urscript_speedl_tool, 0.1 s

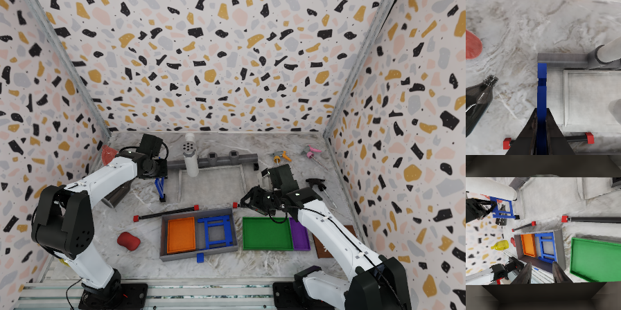R 58 706 378, -63 72 29, 75 66 -1, 34. L -288 747 539, -7 86 50, 99 1 13, 10. Camera 873, 1 77 64, 100 -1 0

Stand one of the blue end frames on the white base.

speedl(in_tool([0.000, 0.000, 0.000, 0.00, 0.00, 0.00]), a=5) # right
rq_move(161) # right
speedl(in_tool([0.000, 0.000, 0.000, 0.00, 0.00, 0.00]), a=5) # left
rq_move(255) # left
